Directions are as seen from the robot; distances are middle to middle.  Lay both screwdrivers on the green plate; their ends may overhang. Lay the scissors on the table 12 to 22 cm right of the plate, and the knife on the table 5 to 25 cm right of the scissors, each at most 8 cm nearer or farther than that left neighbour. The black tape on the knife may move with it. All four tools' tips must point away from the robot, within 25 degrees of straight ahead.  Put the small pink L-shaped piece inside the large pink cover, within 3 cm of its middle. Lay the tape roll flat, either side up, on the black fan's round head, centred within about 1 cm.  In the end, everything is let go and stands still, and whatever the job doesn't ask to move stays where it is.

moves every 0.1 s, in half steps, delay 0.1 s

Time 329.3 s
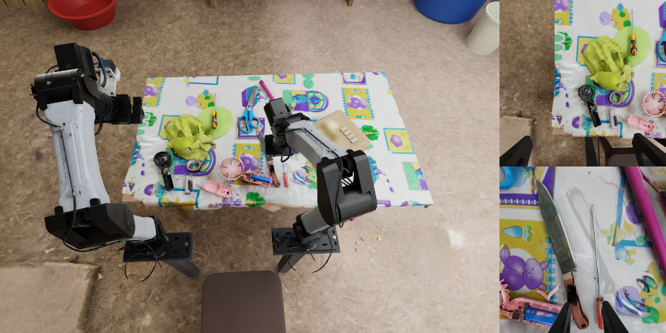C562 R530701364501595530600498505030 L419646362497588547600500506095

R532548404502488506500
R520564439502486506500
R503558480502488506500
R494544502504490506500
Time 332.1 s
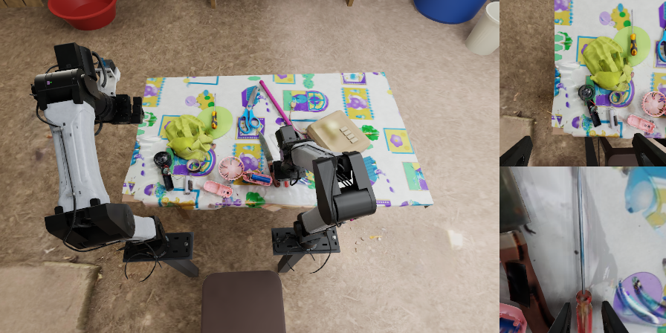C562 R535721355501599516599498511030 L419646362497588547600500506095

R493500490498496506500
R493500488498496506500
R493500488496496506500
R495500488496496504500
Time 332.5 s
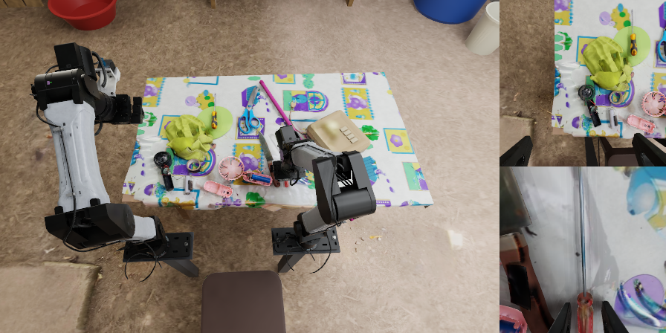C562 R535721355500599516599498511030 L419646362497588547600500506095

R495498488496496504500
R495498488498498504500
R495498488
R495498488498498504500
R495498488496498504500
R493498488496498506500
R495498488498498504470
R495498488498498504470
R495498490498498504489
R497498490498498504489
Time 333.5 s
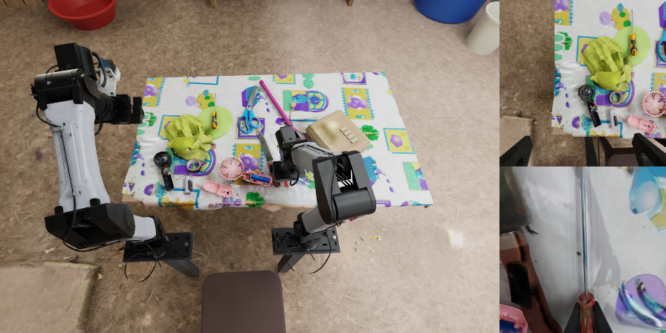C562 R535721355500599516599498511012 L419646362497588547600500506095

R495498490498498504489
R497476486
R497454482
R483410491
R468376506500500504490
R431382543
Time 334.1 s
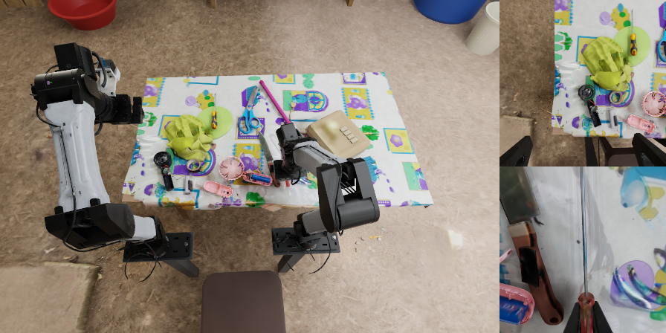C562 R533711356499598518599499511012 L419646362497588547600500506095

R404410559494504502490
R389456574488506501490
R392484585488510497490
R392492595494512496490
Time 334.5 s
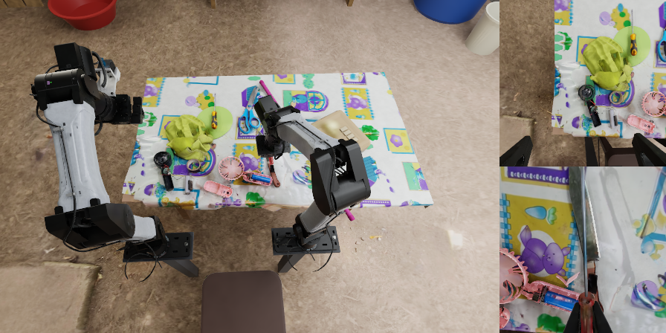C562 R515701371497599516599501513012 L419646362497588547600500506095

R389488604498512498490
R387486608500510500490
R389488608500510498490
R395504601498508496490
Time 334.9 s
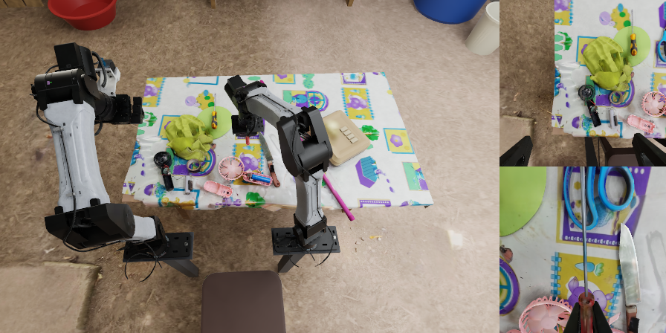C562 R494701392496599517599502510012 L419646362497588547600500506095

R398518593496508496490
R424546567494506494490
R447564546491506493490
R481564513489504493490
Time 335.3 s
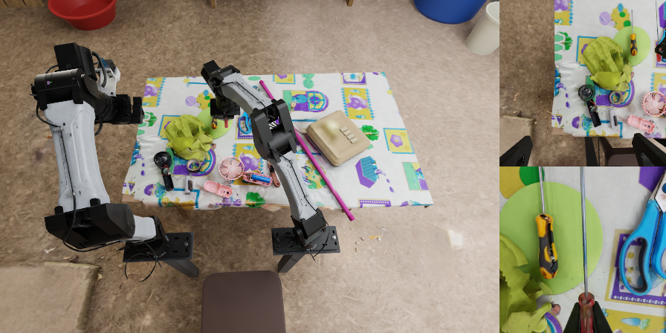C562 R478709409496598518600503507012 L419646362497588547600500506095

R494554500493504492490
R502536494
R500528498
R498532498
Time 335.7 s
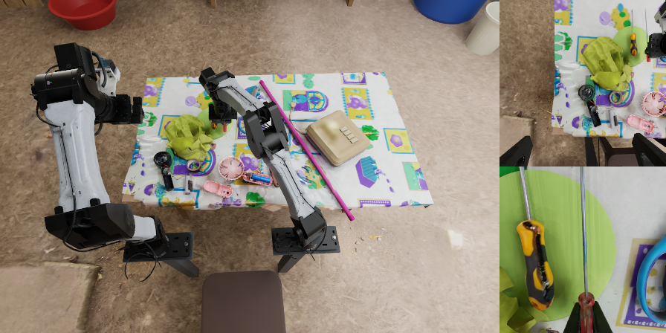C562 R478716409499599515600500506012 L419646362497588547600500506095

R496532498
R496524498
R498518498
R500512496
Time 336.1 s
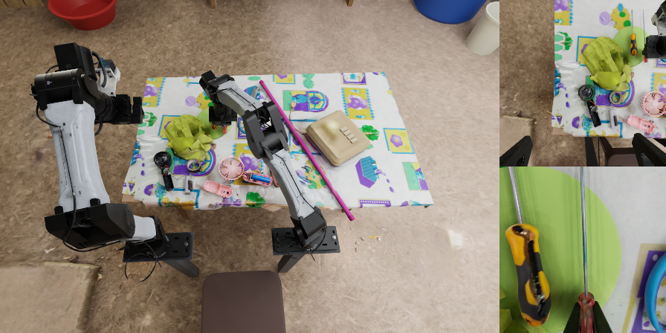C562 R477719410498599516600501506012 L419646362497588547600500506095

R500510494
R501510492
R501510492
R501510492
R501508492
R501508492
R501508492
R501508492
R501508492
R501508492
R501512492
R501516492
R499516492498500498515
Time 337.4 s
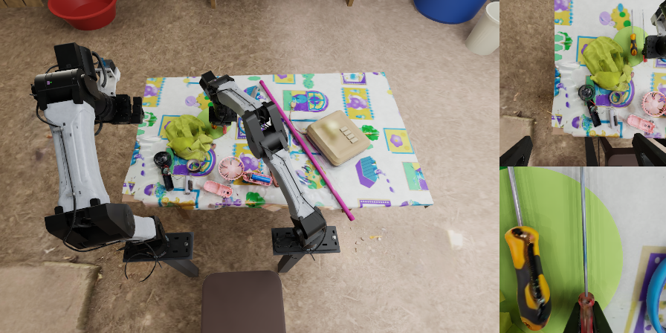C562 R478720410499599516600500506012 L419646362497588547600500506095

R500512494498500498515
R500508494498500498512
R498506494
R498506494
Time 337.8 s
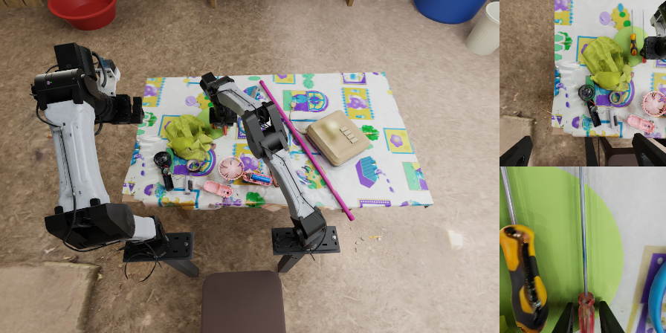C562 R478721410499599516600500506025 L419646362497588547600500506095

R498506494
R499482492
R499458490
R501408484
R501362482
R534354446502492500500
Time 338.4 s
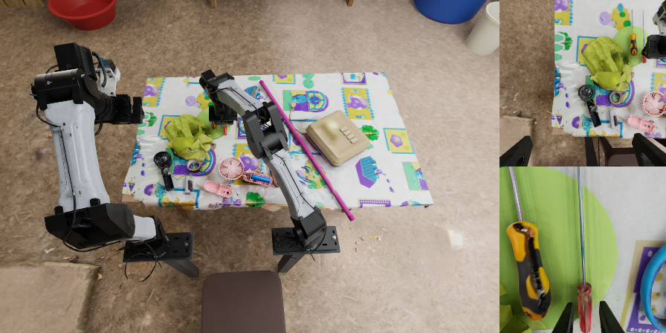C562 R477713410499599516600500505025 L419646362497588547600500506095

R572370407502486498500
R614416370502484496500
R616434384512484505500
R614462402519484509500
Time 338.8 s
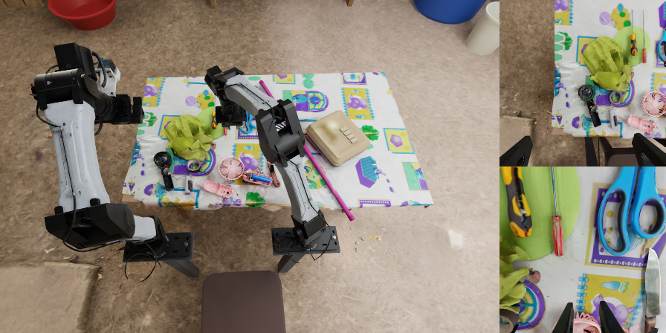C562 R493700389502599511599497511025 L419646362497588547600500506095

R610484414521484511500
R605504419521482511505
R603514417519480511505
R578530441519480511500
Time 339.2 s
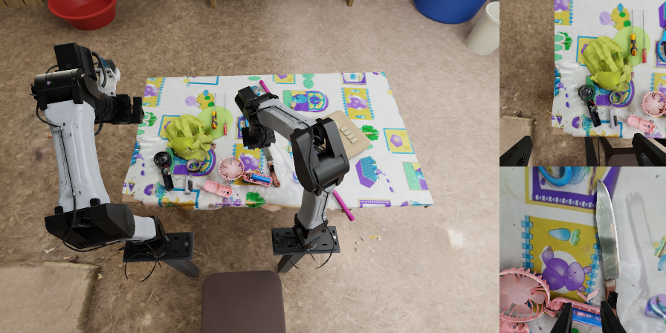C562 R514703370500599515599497516030 L419646362497588547600500506095

R556546464519478511500
R520546497517480511500
R499540516515482509500
R484512529515486511500
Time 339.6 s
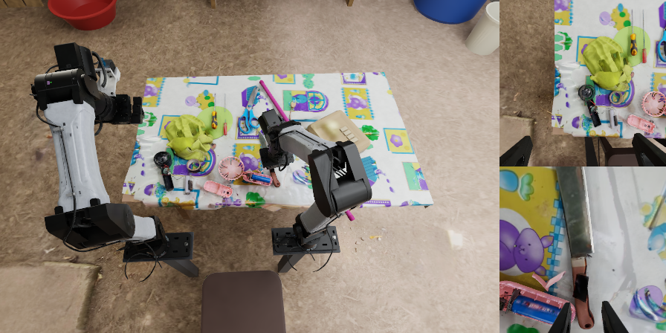C562 R524712363498598518597498522030 L419646362497588547600500506095

R484500525511490509500
R489496515507494508500
R492496507502496506500
R494498502
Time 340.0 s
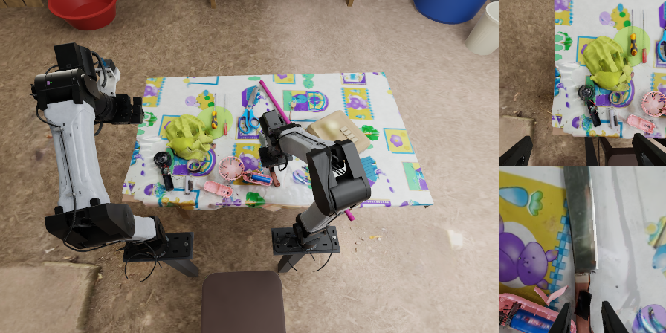C562 R522713366496597523597499525030 L419646362497588547600500506095

R496498500
R496498500
R496496498
R494496498
R494496498
R496496498
R496496498
R494496498
R494496498
R492512505500494504500
R489528509500492504500
R489536511500492504500
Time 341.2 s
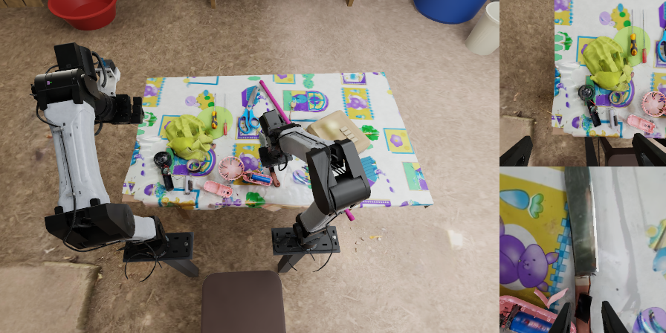C562 R522714367496597523597498526030 L419646362497588547600500506095

R489534509500494504500
R489522513502494506500
R489516513504496506500
R491510509502496506500
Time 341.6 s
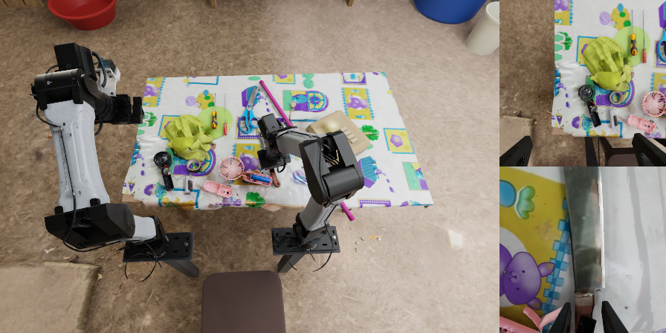C562 R522720368496597522596498527030 L419646362497588547600500506095

R492504505502496506500
R494500500502496506500
R496498500
R496498498
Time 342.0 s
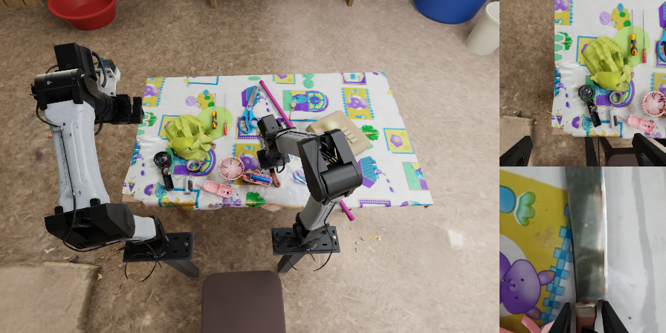C562 R521721369495597523596499528030 L419646362497588547600500506095

R496498498
R496498498
R496498496
R496496496
R496496496
R496498496
R496498496
R496498496
R496498496500498504470
R496498496500498504470
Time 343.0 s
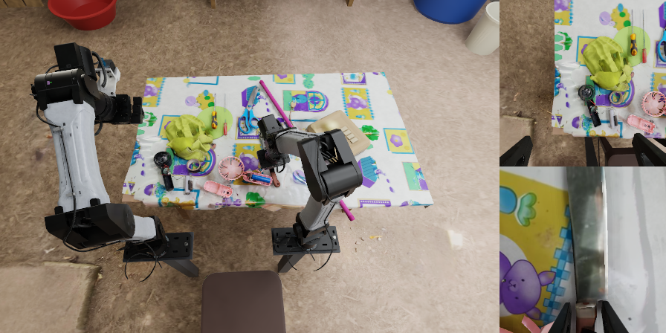C562 R520721369493597523596500528017 L419646362497588547600500506095

R500498496500500500483
R502496498498500500483
R502496498498500500483
R504476496
R503456492
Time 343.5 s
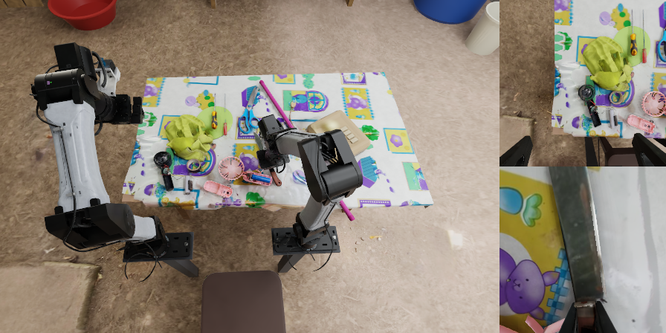C562 R520721368493597523596501528017 L419646362497588547600500506095

R506414494
R502374504502502500490
R502378560504506502490
R509406602500508500490
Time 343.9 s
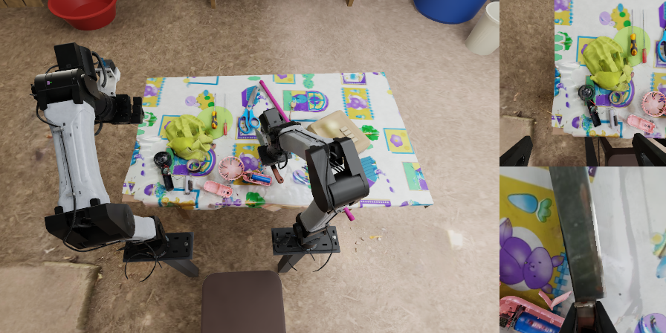C562 R520706371492597525596501528017 L419646362497588547600500506095

R517456631494508498490
R515492639492504497490
R511512638492502497490
R506516642
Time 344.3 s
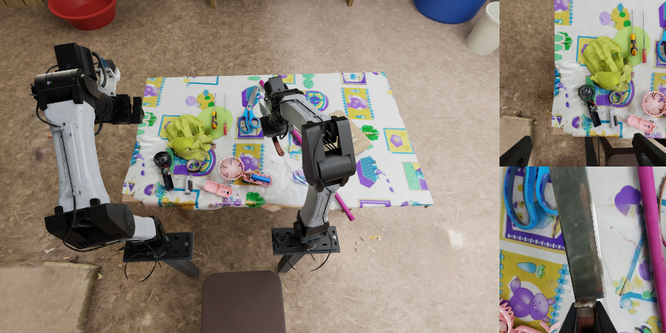C562 R523703394495597523598500522017 L419646362497588547600500506095

R502530622498502500490
R501546598500504500490
R498554552
R494552532
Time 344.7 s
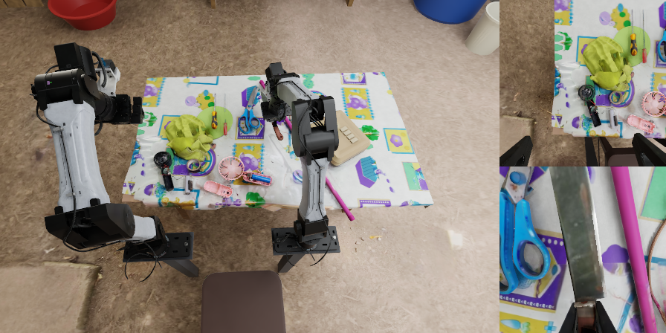C562 R524712411496598521598500520017 L419646362497588547600500506095

R494536524
R495528520
R497530514
R497534510
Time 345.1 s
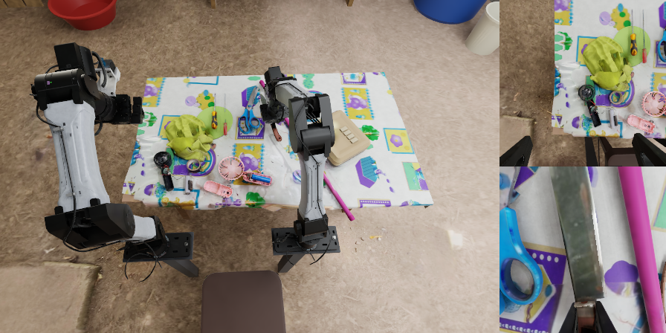C562 R524716413495597523598500520017 L419646362497588547600500506095

R497526510
R499518508
R498510506
R498508506
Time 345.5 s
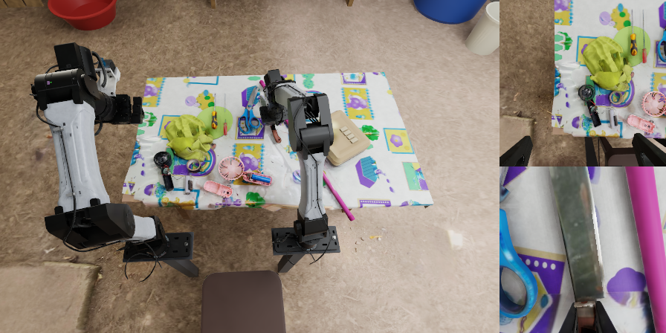C562 R523718413495597523598500520017 L419646362497588547600500506095

R498508504
R498506504
R498508504
R498508502
R498508502
R498508502
R498506502
R498506504
R498506504
R498506504
R498506504
R498504504
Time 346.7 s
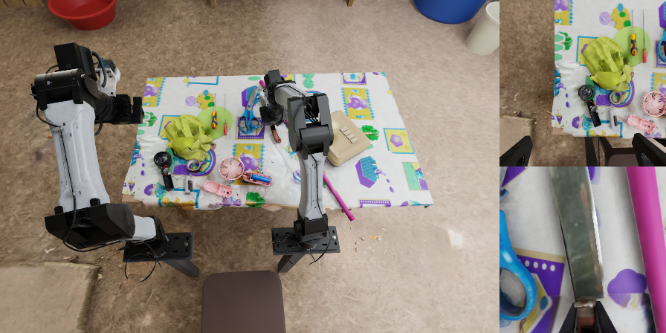C562 R523719413495597523598500520017 L419646362497588547600500506095

R498502504
R498500504
R498500504
R498500504
R498500504
R498500504
R498500504
R498500504
R498500504
R498498504
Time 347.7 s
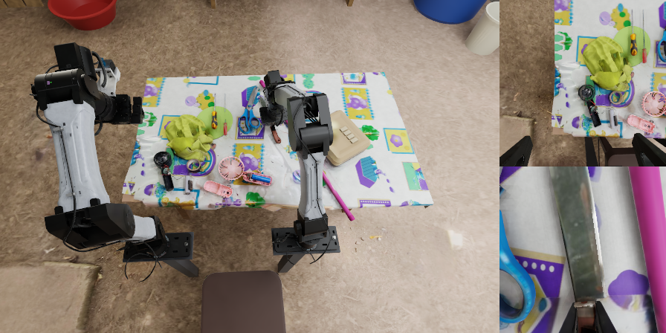C562 R523720413496597522598500520017 L419646362497588547600500506095

R498496504
R498496504
R498496504
R499496512500504502490 L514524501496500500500
R497496520500508502490 L526546500494500500500
R495496522500510502490 L550590501488500499494
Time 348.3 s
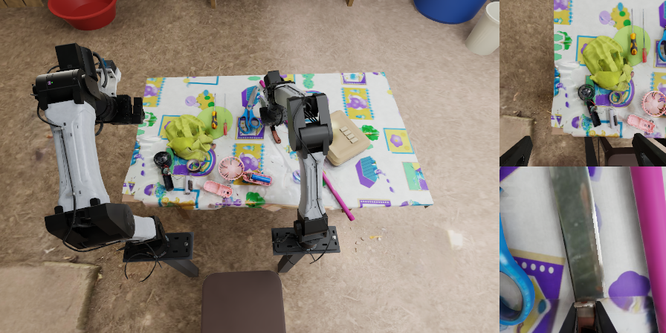C562 R523720415495597523598500519017 L421650362499590544600499504095

R497496514500510500490 L564612502486498501494
R498496506498508500490 L573626507486494501491
R502496502498506500490 L573630513488490503494
R502496500500504500514 L571630519492488503493
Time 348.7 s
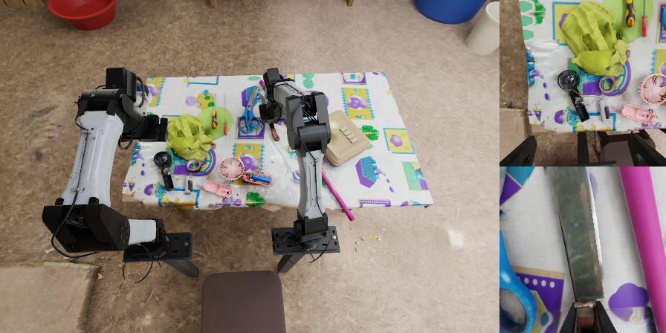C562 R523720417495597523599501516017 L435672360501595531600499500084

R502496500500504500511 L570632523494486502500
R502474494500502498509 L566638528492486503493
R503454490 L562642530492486503495
R505406484502504500504 L548628533492486501500
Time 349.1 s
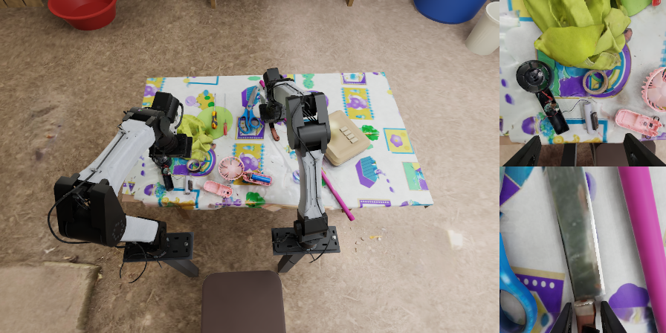C562 R523720416496597522599501516028 L447696360499598520600501500077

R507360483506504502500 L534612532494488500500
R514316471514506501514 L518580533498490500500
R523292458520506503512 L510560525500494500500
R539302431518508503517 L505534516
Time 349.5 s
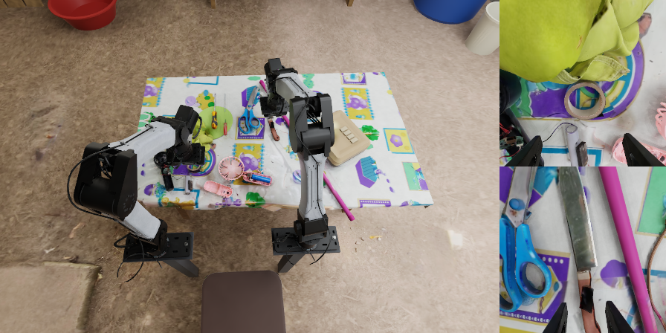C562 R523700413495596526599501515042 L452711363499599515600501504077

R550320414516508501512 L502518506
R567348397512510499517 L500510500
R576372383508508499511 L498510494
R581390370506506500516 L497510492
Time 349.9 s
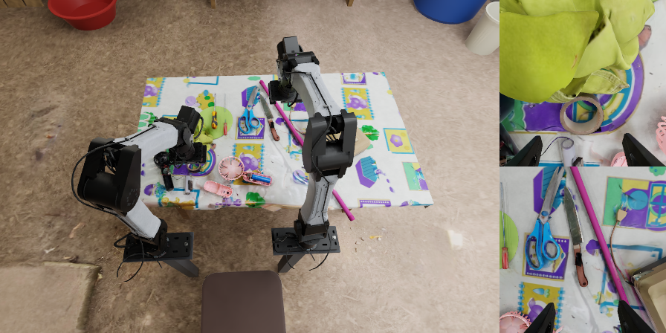C562 R532673402494592538599502510064 L452712365499598517600500505077

R581396368508504499511 L497510490
R577398368508502499516 L497510488
R571400371508500499511 L497510488
R560416384506498500512 L497510488
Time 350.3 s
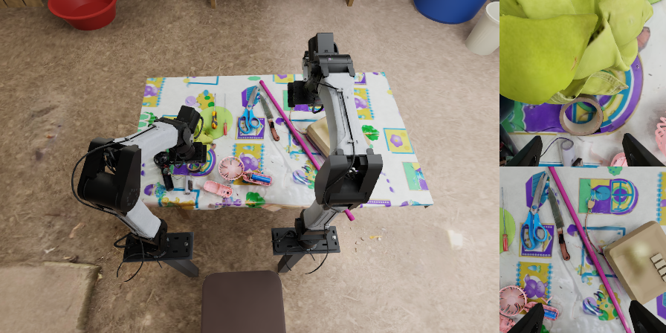C562 R547655384497589545600501504084 L452712365499598518600500505077

R549426396506496502507 L497510488
R529440422504494502507 L497510488
R516454439504494502500 L497510490
R501472460502492502500 L497508492
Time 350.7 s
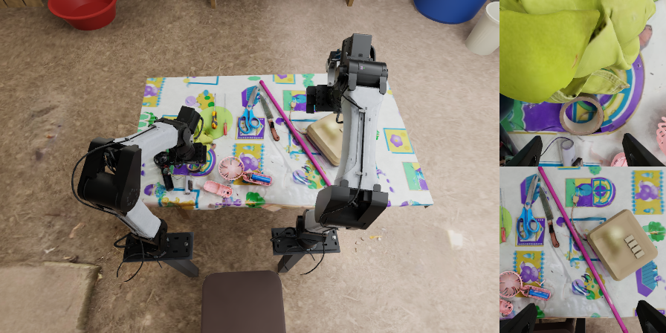C562 R556645373498588547600501501094 L452713365499599517600500505077

R494484472502492502500 L498506494
R493486480502494500500 L498504496
R495484484504496500500 L498502496
R495482486506496500500 L498502496
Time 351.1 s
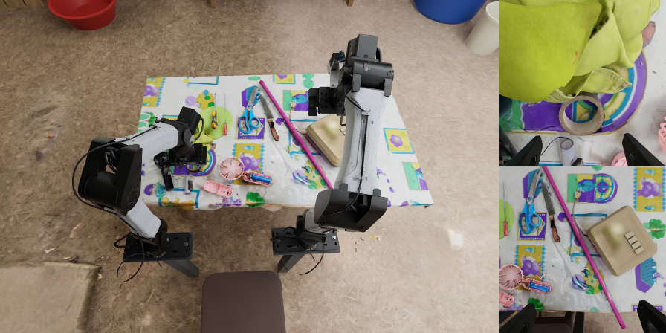C562 R555646371496589545600502504094 L452713365499599516600500505077

R495482488506498500500 L498502496
R495482488506498500500 L498502496
R495482488506498500500 L498502498
R495482488506498500500
R497482488506498500500
R497482488506498500500
R497482490506498500500
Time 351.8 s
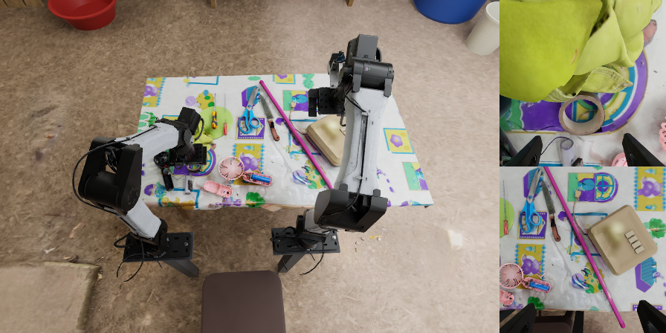C562 R555645370496589546600502504094 L452714364499599516600500505077

R495484492
R497486492
R497488492
R497488492
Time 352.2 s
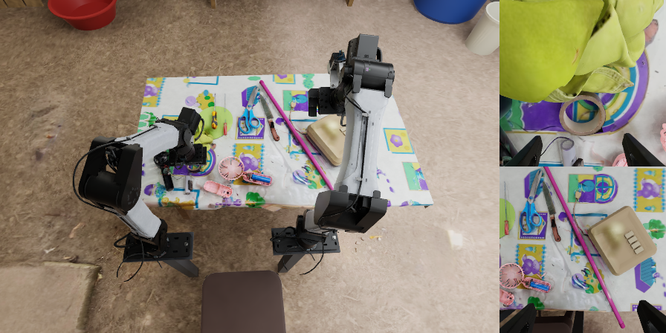C562 R555645370496589546600502505094 L452714364498599516600501505077

R497488492
R497488492
R497488492
R497488492
R497490492
R498492496
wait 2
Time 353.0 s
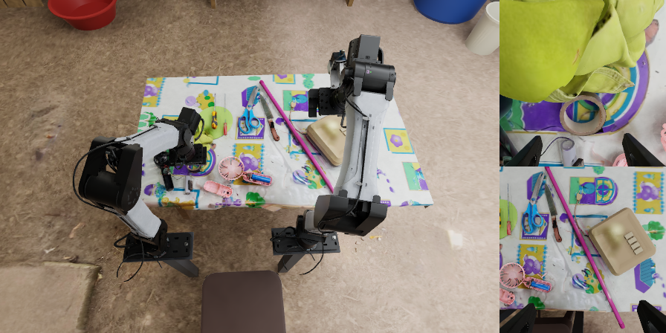C562 R555643369496588548600502505094 L452714364498599516600501505077

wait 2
L500516506
L501532512
L499542512
L499542512
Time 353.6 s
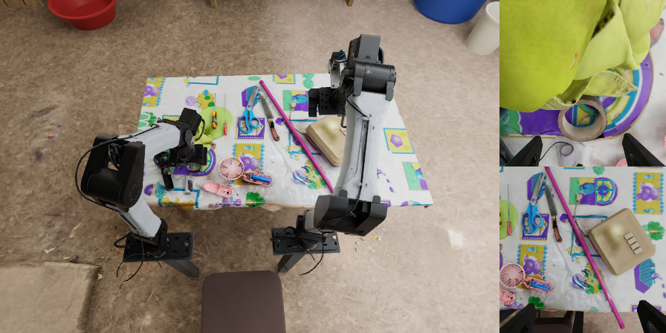C562 R555643369496588548600502505094 L452718365498599514600502505077

L499534510
L499526512
L499516508
L496508506
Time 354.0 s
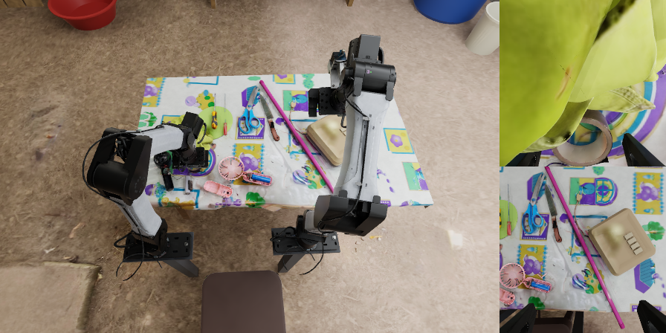C562 R555643369496588548600502505094 L452722366498599514600501505077

L496504504
L496504500
L496504498
L496504498
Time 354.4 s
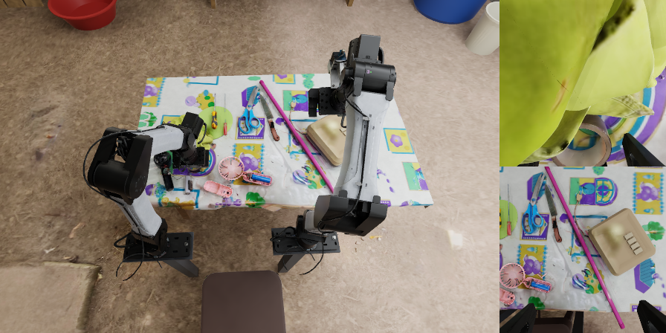C562 R555643369496588548600502505094 L453722367498599516600501505077

L496504498
L496504498
L496504498
L494504498
L494504498
L496504496
L498504496
L498504496500500500495
L498502498500500500495
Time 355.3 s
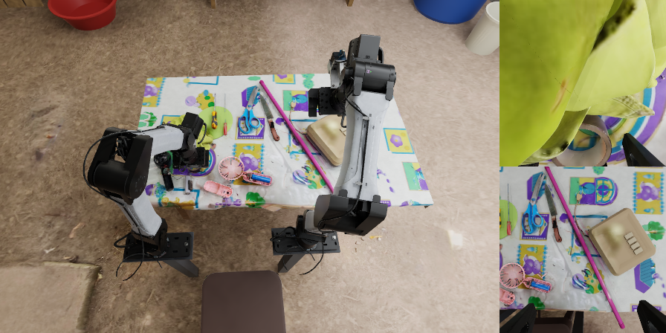C562 R555643369496588548600502505094 L453722366498599516600501505075

L498502498500500500490
L496502498500500500490
L496502498500500500490
L496502498500500500490
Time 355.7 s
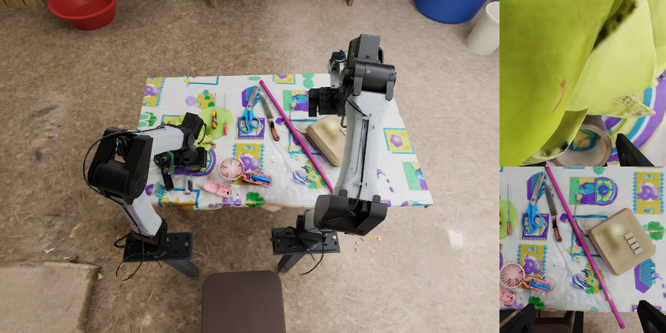C562 R555643369496588548600502505094 L453722366498599516600501505061

L498502498500500500490
L498502498500500500490
L498502498500500500490
L498502498500500500490
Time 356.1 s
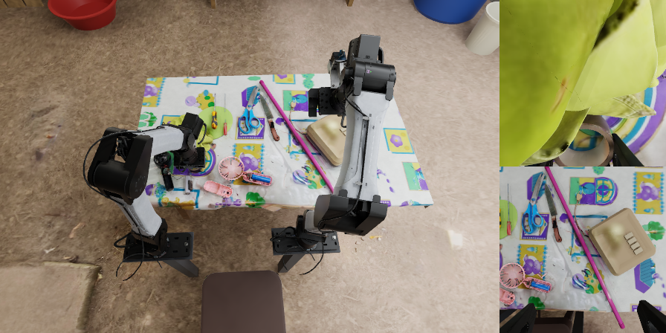C562 R555643369496588548600502505094 L453722366498599516600501505052

L498502498500500500495
L498502498500500500495
L498480496500500500495
L499460492500500500505
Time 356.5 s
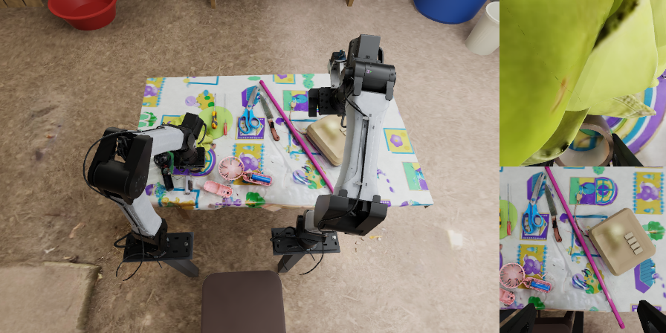C562 R555643369496588548600502505094 L453722366498599516600501505052

L479426491
L462392497
L421380513
L391390517
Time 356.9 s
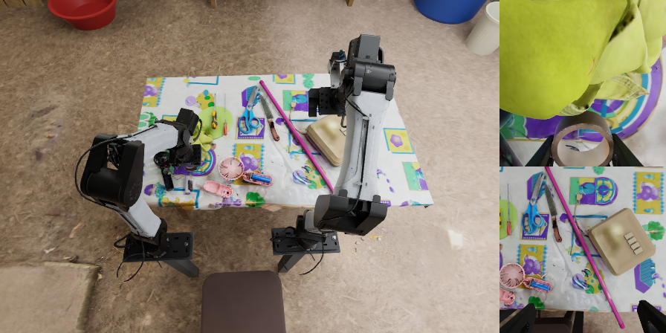C562 R555643369496588548600502505094 L447711367498598518600501507052

L375422512496506498500
L380446506494510498500
L422488503496514496500
L460526505496516496500
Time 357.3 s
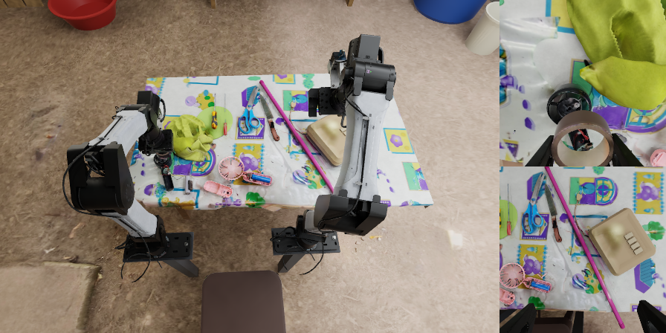C562 R555643369496588548600502505094 L424702370495598518599503513052

L492546503496514496500
L506548506498512494500
L507534510504508496500
L507524516508506495500
